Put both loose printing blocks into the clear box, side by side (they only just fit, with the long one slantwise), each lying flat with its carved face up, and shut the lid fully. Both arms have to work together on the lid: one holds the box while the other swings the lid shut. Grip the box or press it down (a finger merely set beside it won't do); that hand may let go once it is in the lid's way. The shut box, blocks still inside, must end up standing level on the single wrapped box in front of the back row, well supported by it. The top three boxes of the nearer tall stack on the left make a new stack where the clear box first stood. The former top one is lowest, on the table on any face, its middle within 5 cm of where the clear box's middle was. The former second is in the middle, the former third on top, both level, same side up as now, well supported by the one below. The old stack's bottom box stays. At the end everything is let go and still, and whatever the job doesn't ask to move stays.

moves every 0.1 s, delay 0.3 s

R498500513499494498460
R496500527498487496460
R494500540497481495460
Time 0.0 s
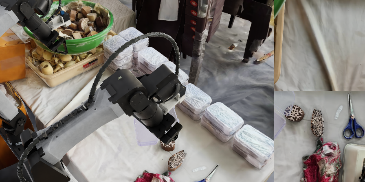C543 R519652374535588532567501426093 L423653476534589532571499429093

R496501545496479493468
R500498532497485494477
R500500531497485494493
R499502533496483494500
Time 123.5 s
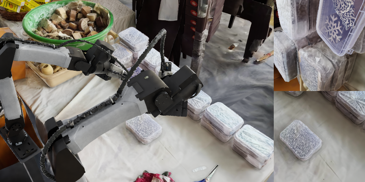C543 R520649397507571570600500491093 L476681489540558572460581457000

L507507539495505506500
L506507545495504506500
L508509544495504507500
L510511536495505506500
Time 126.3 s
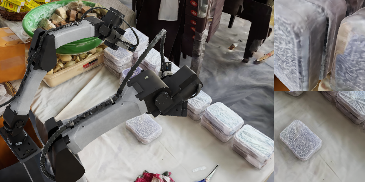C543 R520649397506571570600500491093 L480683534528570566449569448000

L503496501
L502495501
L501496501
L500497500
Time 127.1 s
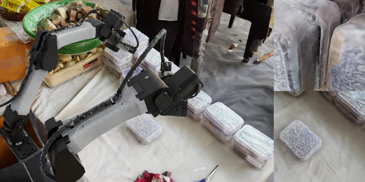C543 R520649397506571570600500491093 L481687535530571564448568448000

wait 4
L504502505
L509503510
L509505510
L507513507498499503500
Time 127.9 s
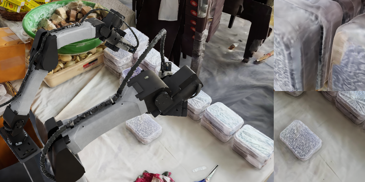C543 R520649397506571570600500491093 L481686535530571564449569449000

L504517504496499504500
L503515502497499504500
L501516500497500503500
L500517498497500503500
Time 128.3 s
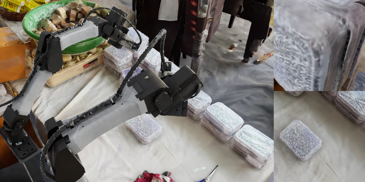C543 R520649397506571570600500491093 L485684540532568566450571450000

L500516500497500503500
L501518500498499503500
L502519500498499503500
L500516499498500502500
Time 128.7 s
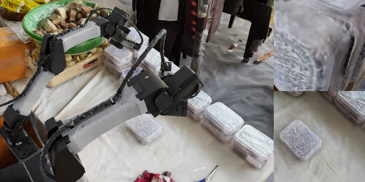C543 R520649397506571570600500491093 L486685540531569565450570450000

L500515499
L500514499
L500513499
L500512499
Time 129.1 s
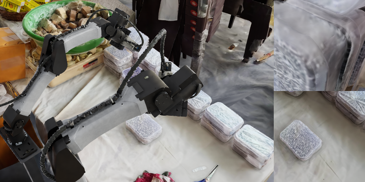C543 R520649397506571570600500491093 L486687541531570565449570449000

L500512499
L500510499
L500507499
L500505499
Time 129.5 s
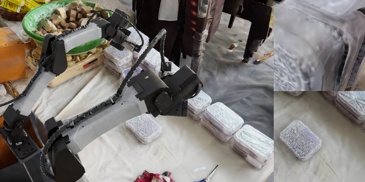C543 R520649397506571570600500491093 L486689541530570565449569449000

L500504499
L500502500
hold
hold
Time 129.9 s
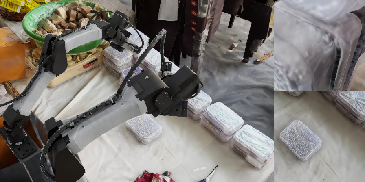C543 R520649397506571570600500491093 L486690541530571564448568448000

hold
L499501499
L498505499
L495506496
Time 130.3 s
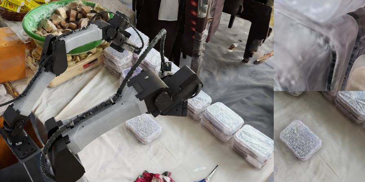C543 R520649397506571570600500491093 L486691541529571564448568448000

L493500494
L489491491
L486491488
L484491486
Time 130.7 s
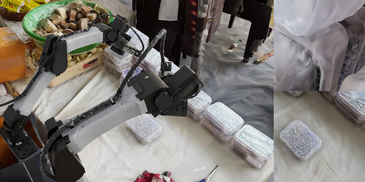C543 R520649397506571570600500491093 L486696541530570564449569449000

L483492486
L483492486
L483491487
L486491490
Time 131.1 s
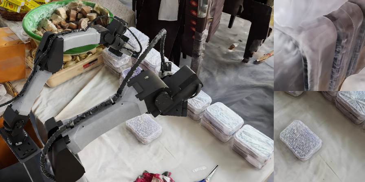C543 R520649397506571570600500491093 L483696538530570565449569449000

L489491492
L493490496
L494489497
L496486498
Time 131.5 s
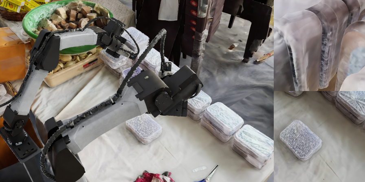C543 R520649397506571570600500491093 L481696536530570565449569449000

L497483500
L498477501
L499476501
L498477500
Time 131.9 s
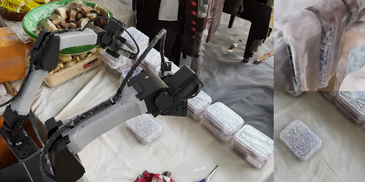C543 R520649397506571570600500491093 L481694536530571564448568449000

L496478499
L493482493499499501500
L489486486
L483488477501497499500
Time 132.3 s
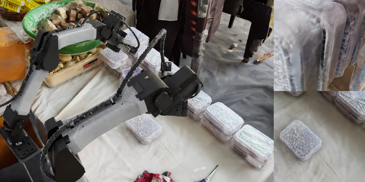C543 R520649397506571570600500491093 L482686537531569565449570450000

L479477471504496496500
L479462470509496491500
L486453474512496487500
L491457483512496487500
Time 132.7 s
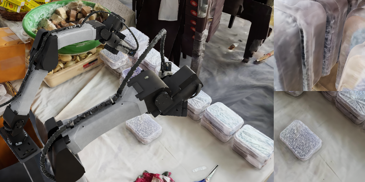C543 R520649397506571570600500491093 L476692531525575561446564445000

L493466488510496489500
L493475490509497491500
L492479488507497492500
L493476489507497493500
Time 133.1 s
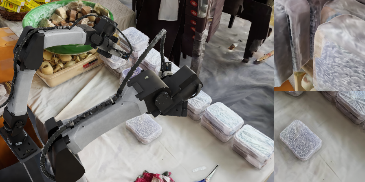C543 R520649397506571570600500491093 L472686523528568567452571448000

L496471492507498492500
L496471493507498492500
L495474493506498493500
L494476492506498494500
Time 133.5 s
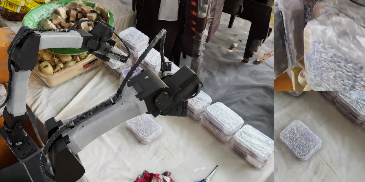C543 R520649397506571570600500491093 L470688520528566569454573449000

L494477491506498494500
L495477492505499494500
L497476495505499494500
L499476498505499494500
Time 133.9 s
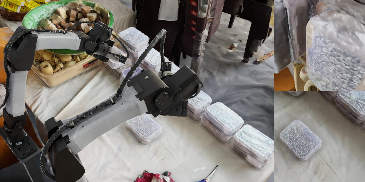C543 R520649397506571570600500491093 L469687519529564571456575450000

L499477498504499495500
L498479497504499496500
L498479497503499496500
L498481497503499496500
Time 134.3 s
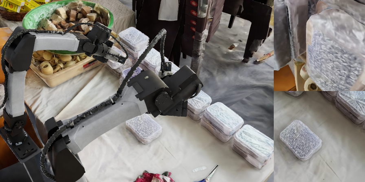C543 R520649397506571570600500491093 L468686518529563572457576451000

L499487499502500497500
L500496499
L500503500
L500505500
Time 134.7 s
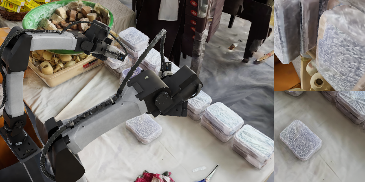C543 R520649397506571570600500491093 L468681517531559574460579453000

L501504500
L501503500
L501503500
L501503500
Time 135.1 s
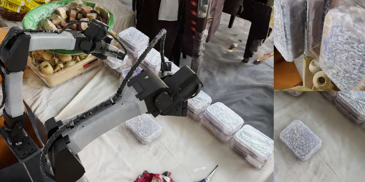C543 R520649397506571570600500491093 L468680517531559575461580454000

L501503500
L500503500
L500503500
L500503500
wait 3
L496504499502502498540
L492507497504504495540
L486509494508507491540
L485498494513510485534
L484487497518512479526
L488481499521513476510
L493481501522515474500
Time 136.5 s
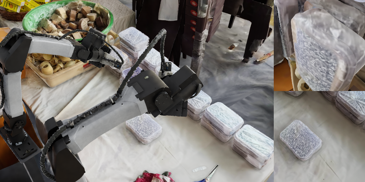C543 R520649397506571570600500491093 L462692513535559573460580455063

L498482502523516474500
L503484505524517474500
L507491507524517475500
L511498510522516477500
